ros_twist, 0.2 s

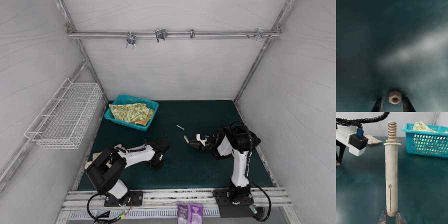R 304 -89 58, 16 98 -10, 99 -15 6, 10. L 163 134 16, 0 0 -100, -43 -90 0, 23. Camera -126 68 882, 65 -2 -76, -2 -100 1

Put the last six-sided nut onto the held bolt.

right_twist: {linear: {x: 0.000, y: 0.000, z: 0.000}, angular: {x: 0.00, y: 0.00, z: 0.00}}
right_gripper: {position: 0.000}
left_twist: {linear: {x: 0.001, y: 0.000, z: -0.004}, angular: {x: 0.00, y: 0.00, z: 0.00}}
left_gripper: {position: 0.024}
